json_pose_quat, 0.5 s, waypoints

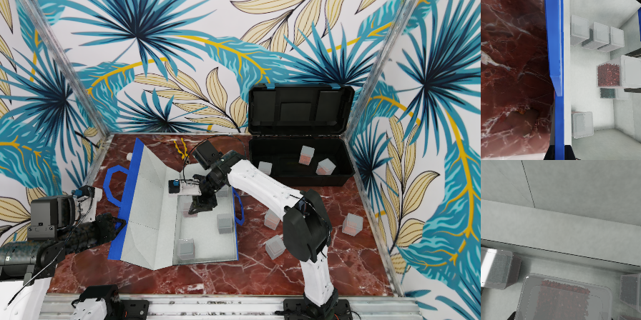R 276 83 170, -12 61 -78, 97 23 3, 53. L 177 248 245, 60 -34 -73, 7 -88 47, 5. Camera -111 -66 884, 62 -1 -78, 0 -100 1
{"right": {"position": [0.276, 0.083, 0.170], "rotation": [0.249, -0.581, -0.745, -0.214], "gripper": 0.053}, "left": {"position": [0.177, 0.248, 0.245], "rotation": [0.219, 0.923, 0.107, 0.297], "gripper": 0.005}}

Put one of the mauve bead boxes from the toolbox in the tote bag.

{"right": {"position": [0.260, 0.085, 0.154], "rotation": [0.270, -0.575, -0.748, -0.192], "gripper": 0.040}, "left": {"rotation": [0.220, 0.924, 0.101, 0.295], "gripper": 0.000}}
